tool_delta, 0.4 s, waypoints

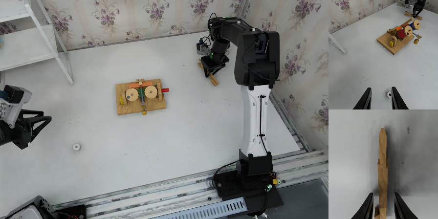R 203 694 632, -5 100 3, 87 3 49, 31. L -336 505 295, 46 53 71, 84 0 -55, 30. Camera 712, 0 84 54, 100 0 0

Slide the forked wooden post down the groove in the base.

R500500499501501500469 L500500500500500500500
